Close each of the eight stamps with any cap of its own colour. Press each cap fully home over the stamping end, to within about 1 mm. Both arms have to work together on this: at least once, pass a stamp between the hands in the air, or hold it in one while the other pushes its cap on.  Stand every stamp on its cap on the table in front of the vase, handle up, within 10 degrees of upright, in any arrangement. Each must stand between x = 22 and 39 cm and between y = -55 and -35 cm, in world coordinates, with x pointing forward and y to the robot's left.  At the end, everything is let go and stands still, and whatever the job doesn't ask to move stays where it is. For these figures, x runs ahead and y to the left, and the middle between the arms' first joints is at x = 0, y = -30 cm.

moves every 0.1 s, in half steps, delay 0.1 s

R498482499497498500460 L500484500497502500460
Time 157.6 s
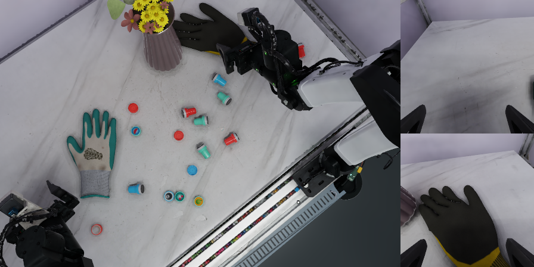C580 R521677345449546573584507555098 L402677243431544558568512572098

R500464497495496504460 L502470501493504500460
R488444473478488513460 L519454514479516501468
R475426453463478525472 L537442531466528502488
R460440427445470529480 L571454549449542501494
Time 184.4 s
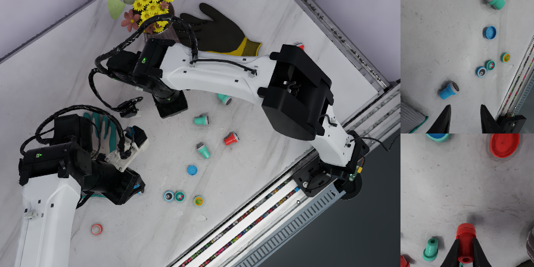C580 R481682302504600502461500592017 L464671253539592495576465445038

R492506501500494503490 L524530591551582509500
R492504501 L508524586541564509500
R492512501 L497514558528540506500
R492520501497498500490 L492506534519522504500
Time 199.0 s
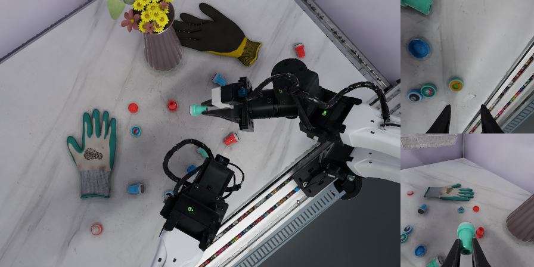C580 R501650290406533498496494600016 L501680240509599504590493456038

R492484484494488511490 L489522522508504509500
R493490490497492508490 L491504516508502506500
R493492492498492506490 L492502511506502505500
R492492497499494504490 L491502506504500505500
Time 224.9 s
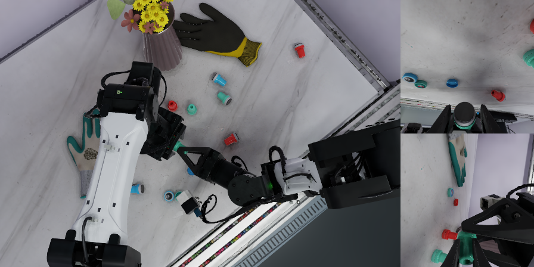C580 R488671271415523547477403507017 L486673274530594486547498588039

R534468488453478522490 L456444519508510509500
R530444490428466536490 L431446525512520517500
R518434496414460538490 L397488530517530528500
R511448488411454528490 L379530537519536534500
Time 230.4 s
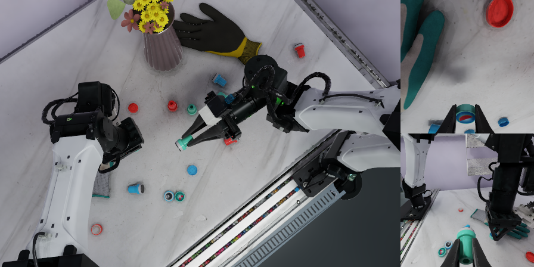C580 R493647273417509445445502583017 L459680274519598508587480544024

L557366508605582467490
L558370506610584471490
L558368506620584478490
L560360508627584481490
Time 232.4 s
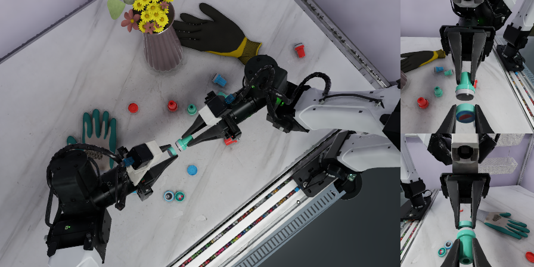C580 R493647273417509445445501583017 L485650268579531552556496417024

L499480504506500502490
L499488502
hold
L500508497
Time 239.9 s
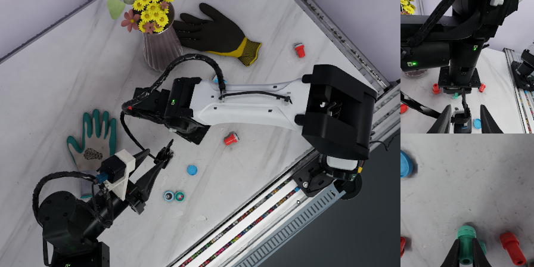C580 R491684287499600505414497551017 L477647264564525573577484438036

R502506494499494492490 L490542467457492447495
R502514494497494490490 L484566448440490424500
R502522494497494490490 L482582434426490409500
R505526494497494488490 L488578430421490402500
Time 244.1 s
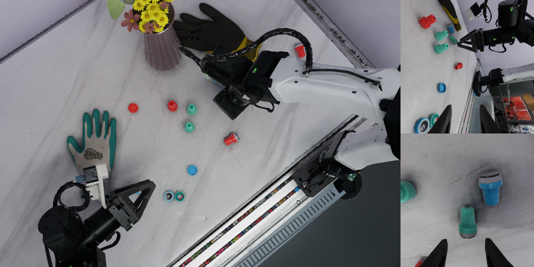C580 R518686305488599510568500573048 L473666252573520566537408488036

R485518514498496493500 L545494579473496467500
R485500514 L539482575490492480500
R490490510 L519470552503492492500
R493488510 L506472535507494498500
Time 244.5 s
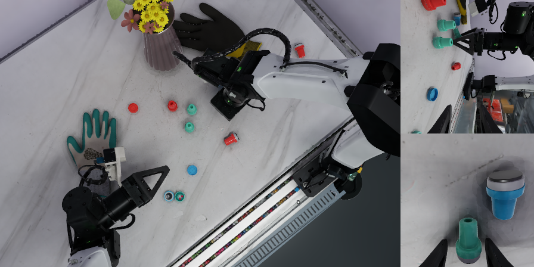C580 R518691305494600507567499574048 L481670260576520562521402506036

R494490508 L496476525508494499500
R495490506 L496480519507496500500
R500494503502498501465 L498482516507498500500
R504498501500498500465 L499486514506498502500
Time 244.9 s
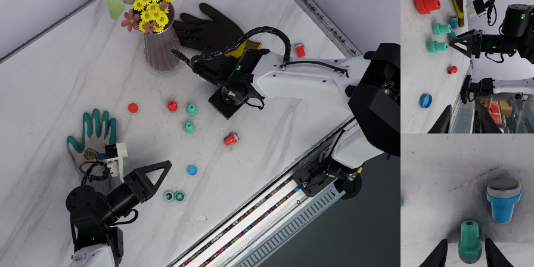C580 R516690306492599508567500575040 L482669262575519563520402505036

R503498500500500500481 L500488513
R503498500500500500489 L500490507
R501498498500500500489 L500494503
R501498498500500500489
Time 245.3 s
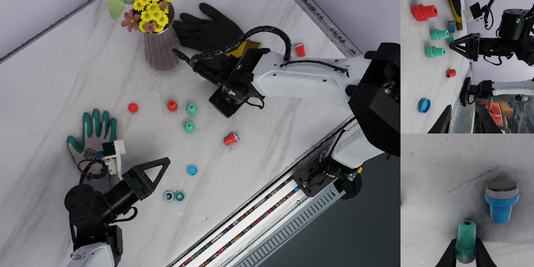C580 R516690306492599508566499575024 L481668264574518565521402504036

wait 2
R501476498
R502452497
R489424479498472506490
R471408463496446512490
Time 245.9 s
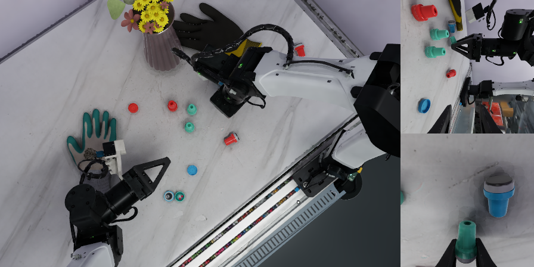C580 R517688306493600507566499575024 L481668264574518565521402504036

R452422434495420516490
R440442410494404515490
R434466395497396518490
R430474394499394522490
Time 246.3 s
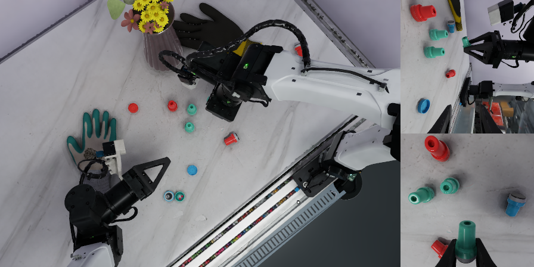C580 R509675298482598502535504594024 L481667264574518565521402503036

R423476399503394530490
R412472404505394536490
R406472406509396544490
R401476405512396547490
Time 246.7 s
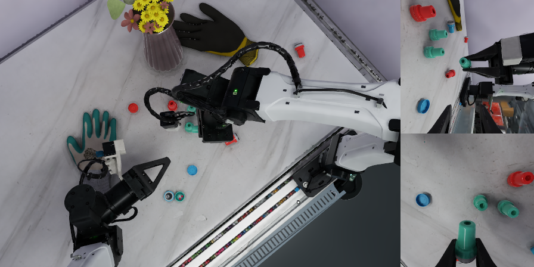C580 R500672282474596491482505598024 L481667264574518565521402503036

R422484428513412542490
R439490451511428536490
R458496476506454525490
R472504487502474517490
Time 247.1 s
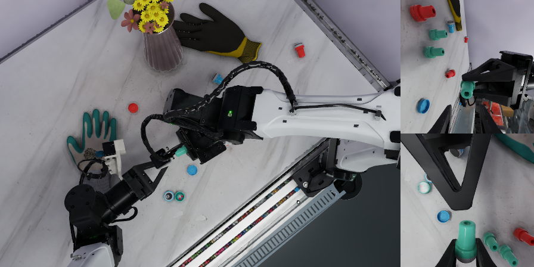C580 R491669272463591483444493582024 L481667264574518565521402503036

R481508488498486509490
R487510490496492505490
R492512491496494502490
R492514491
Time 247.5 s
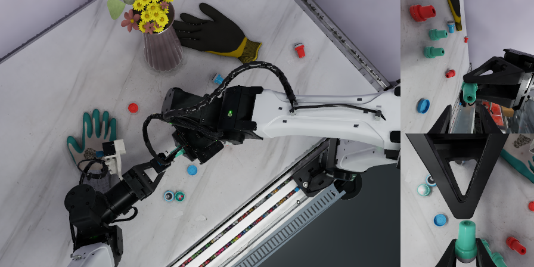C580 R489668272459589481438488578024 L481667264574518565521402503036

R493514492
R498512493
R502506497
R503504500
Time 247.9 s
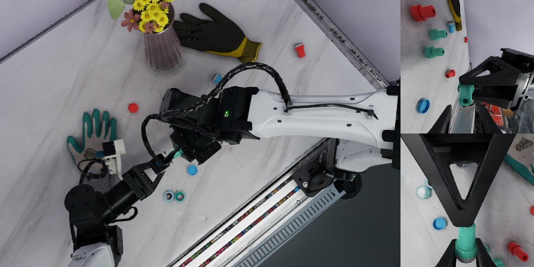C580 R488670271459589480437489577024 L481667264574518565521402503036

hold
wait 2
L498502506498506499500
L497502510496510499500
L504504515494512501500
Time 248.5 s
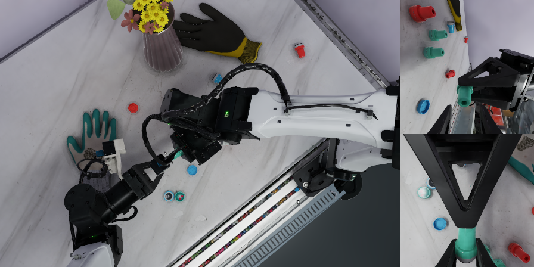C580 R488670271459589479437489577024 L481666265575518564521402502036

L513514512493514500500
L524524508491510498500
L530528507490508497500
L525528504490506497500
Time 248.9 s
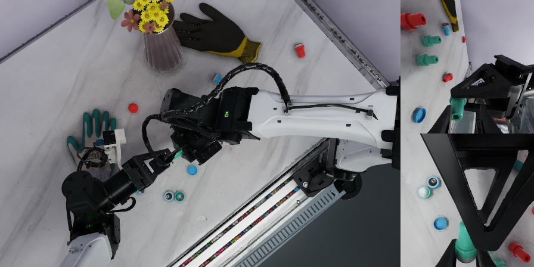C580 R488670271460589479437490577024 L482665268577518561523403500036

R492494501 L516520502492502497500
R486490502502500507490 L509516502492502497500
R486490502502500507490 L507514500492502497500
R486490502501500506490 L508514499495502496500
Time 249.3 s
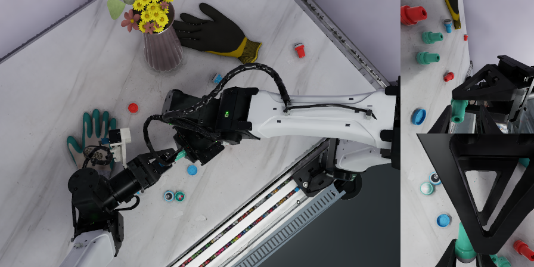C580 R490671271462590479437492577024 L483667269577519560523403502036

R488490503 L508514499494502495500
R492492501 L507512498495502496471
L498506499497500498471
R506500499 L496500499500500500485
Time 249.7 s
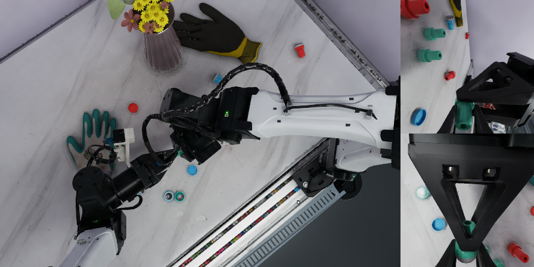C580 R487670271458589479437488577024 L485669269578520559522403505020

R506500499 L498496499503502500491
R506500499 L500496497503502500491
R506500499 L500496497503502500491
R506502499
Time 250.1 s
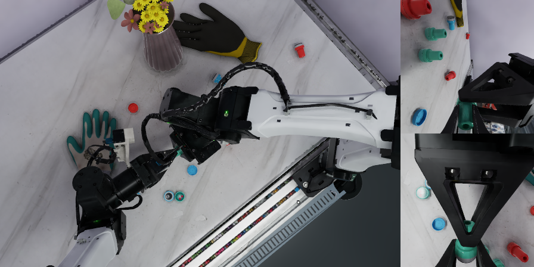C580 R487670271459589479437489577024 L485669269578520559521402505017

R504502498
R504502498500500497515
R504502498501500498515
R504504498501500498512
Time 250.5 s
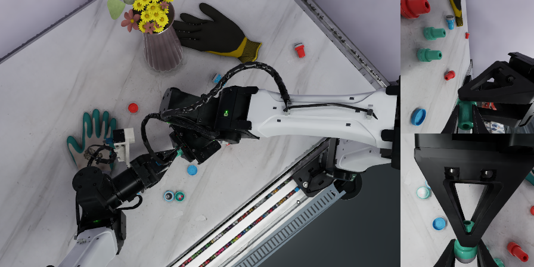C580 R488669271459589479437489577032 L485668268579519559521402504017

R503504500 L497502500
R503504500 L496504502
R503504500 L495504504
R512484504 L474498491508494506490
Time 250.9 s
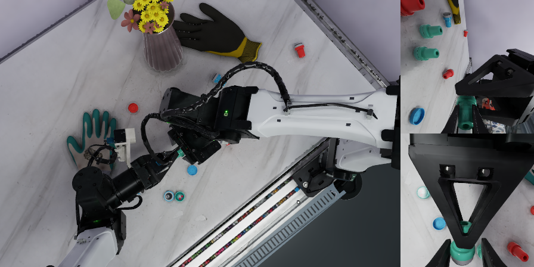C580 R488669271459589479437489577039 L486668268580519558521402503017

R521466509 L456492479519490512490
R519450484500516487500 L417472467544484528490
R511432458500530477500 L395448460567480544490
R492456428503544470500 L383428466587478561490
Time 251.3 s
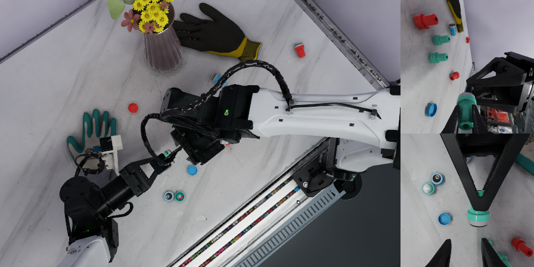C580 R489667270464591480438493578039 L476667265573518566528404495017

R484496408505554461500 L383424469593478573490
R485554411506560452500 L392428473591476582490
R486584422509566449500 L395430476588472589490
R493594447513564457500 L397430480585466597490
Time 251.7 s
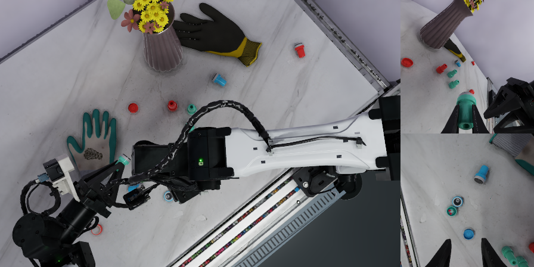C580 R484666251476596486450501587039 L455657261556508582561428466017

R495596464515562466500 L396426481580462603490
R503580490514546475500 L424438488567466591490
R505564506512532481500 L449452494552468577490
R502532517509520492500 L478470499533480550490
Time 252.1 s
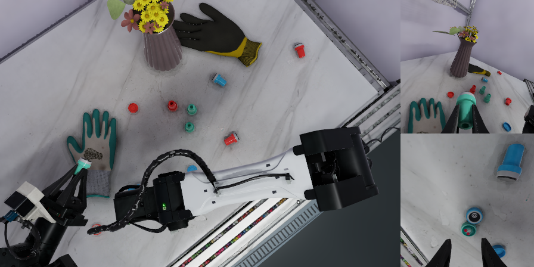C580 R484682243494600494471503596039 L439649259539498592589477461017

R498508513507512498500 L487482500518486529490
R495498514506510499500 L492490501509490514490
R496498512504508501500 L494496501504492505490
R498500513504506501500 L497498500502494501490
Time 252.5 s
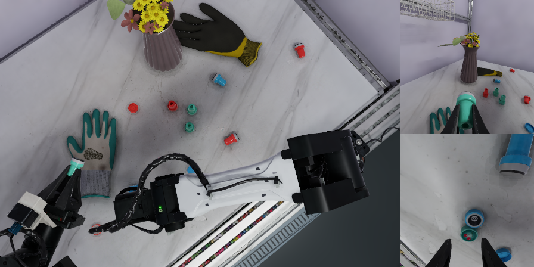C580 R484684243496600496475503597039 L438646258536494593593496464017

R500502513506506499500 L497498500500494500490
R500502510504504498500
R501502508
R501502506
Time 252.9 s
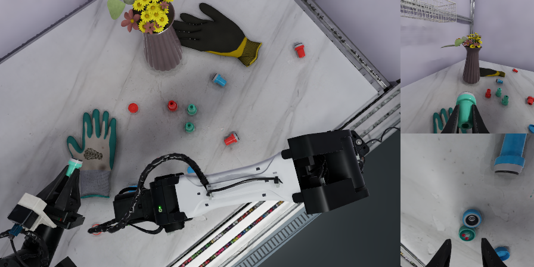C580 R484684244495600497477501597039 L437646258534494594594497466017

R499500504 L500504500
L500506500
L500504500
hold
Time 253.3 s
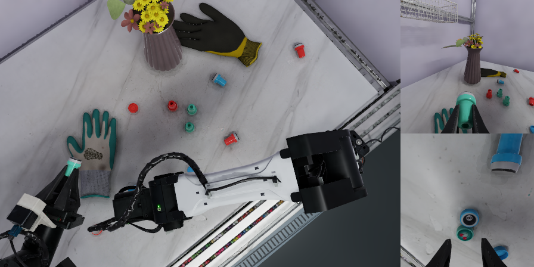C580 R484684244496600498478501597039 L437646258533494594594498467017

hold
hold
hold
hold
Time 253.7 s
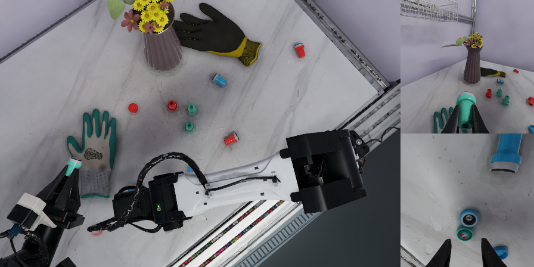C580 R484684244496600498478501597039 L437646258533494594594497467017

R507520498501500496500
R512540497503500490500
R514544498502500487500
R514540498503500490500
R508524499502500494500
R507514498
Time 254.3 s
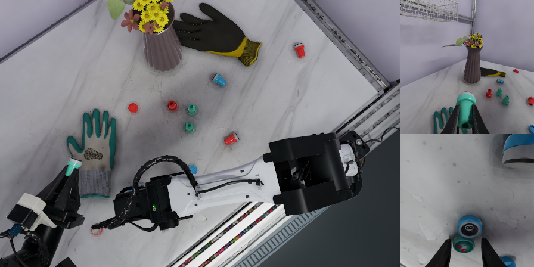C580 R486690245503600500478501598039 L437646258533494594594497467017

R507512498
R507514498500500497500
R507512498
R508512499
R507508498501498498475
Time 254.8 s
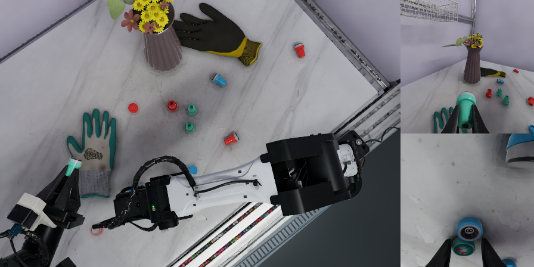C580 R486691245504600500478501598039 L437646258533494594594497467017

R505506496501498498475
R505506496500500497486
R506506499500500497490
R506506499500500497490
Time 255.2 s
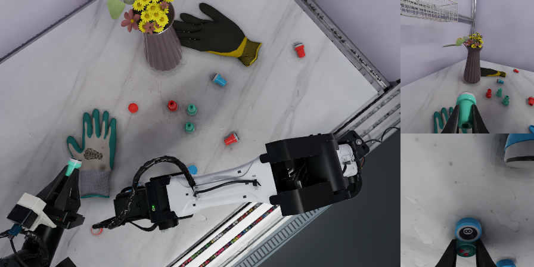C580 R486691245504600501478500598025 L437646258533494594594497467017

R506506499500500497490
R506506499
R506506499
R506482499
R506456499
R509418512486490515490 L520500500500508500490
R506382522472482534490 L539502502500518500490
R505354539462472554490 L583506503500530500490
R493336552457468570490 L619508502500540500490
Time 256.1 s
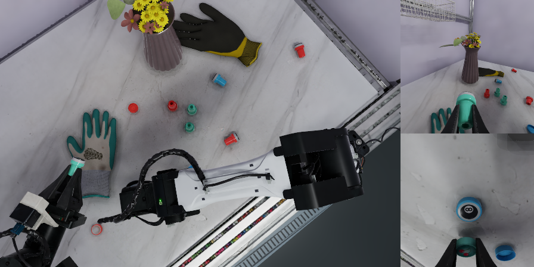C580 R490688246505600497476504597025 L438646259534494594594497465017

R487348550456462577490 L640512501497544500490
R489364544457458580490 L642516495496544499490
R491376538460454583490 L638516494497542500490
R489374537462454589490 L635516494497540500490
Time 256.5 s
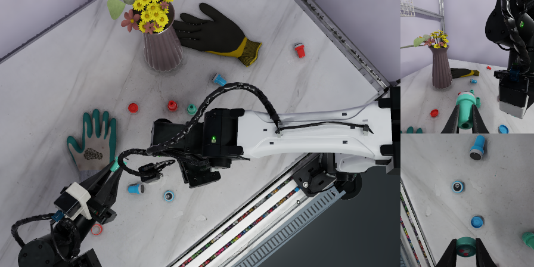C580 R493667260474593473464517592025 L462647260558495581581497442017

R484370531466456597490 L604514496497534500490
R482366527468456601490 L570516498497524500490
R471382508473460602490 L528510503499512502490
R462396494477464603490 L509506504
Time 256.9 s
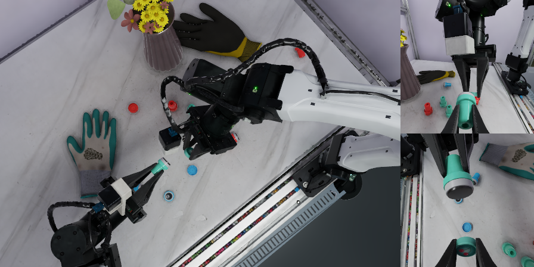C580 R493655269448571452448518584025 L479648259573496568568495427017

R455424471486470582490 L503502502
R450434460496476562490 L503506500
R456434472502484547490 L504508498
R469446481502490534490 L504506498
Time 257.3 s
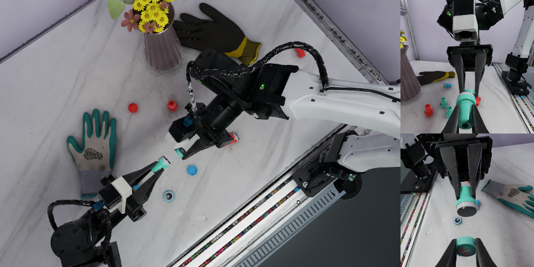C580 R489651267436549441436508577025 L479648260573495568568496427017

R485460494500496523490 L503506500
R491468496501496516490 L503504500
R495470494500496513490 L503504500
R495470494500496513490
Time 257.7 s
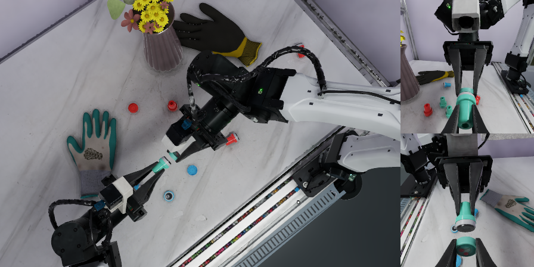C580 R486649266433545440435504576025 L479649260574496567567496426017

R496470495500496513490
R496474495500496510490
R498480496501498508490
R500482497502500507490
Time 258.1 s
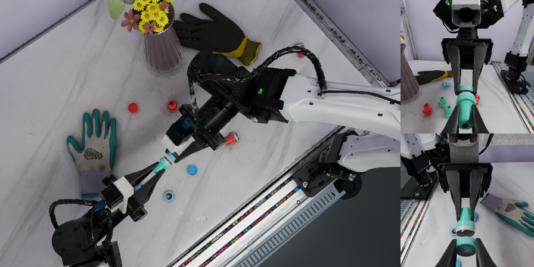C580 R486648266433542439434502575025 L479649260574496567567496426017

R500486500
R500492500
R500502503
R500506503
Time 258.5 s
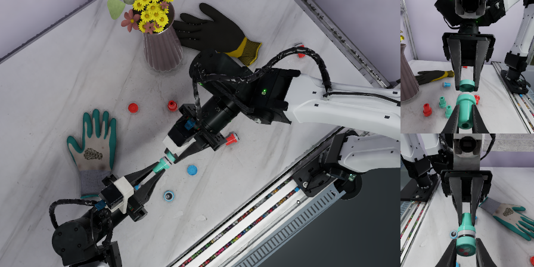C580 R486645265432541439433499574025 L479649260574496567567496426017

R500506503
R499504502
R499504502
R500504503
R500504503
R500504503
R499504502
R499504502
R497504500501500496490
R496502499504498495490
R491506496
R484506491
R483508490
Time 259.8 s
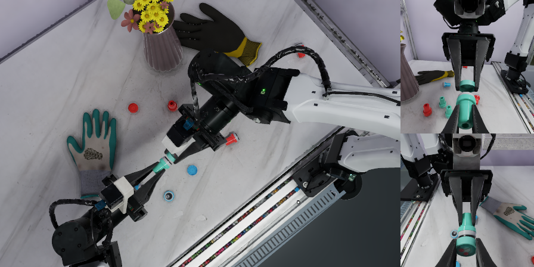C580 R485645265433542439433500574025 L479649260574496567567496426017

R482508491
R484506498
R486506499
R492512501
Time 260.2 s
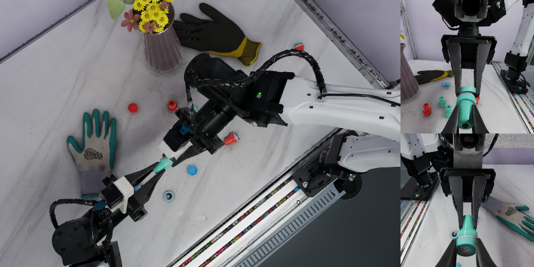C580 R484647264433543439433500574025 L480649260574496567567496426017

R496516502
R496518502495500506490
R497520500490500513490
R494516498479500521490
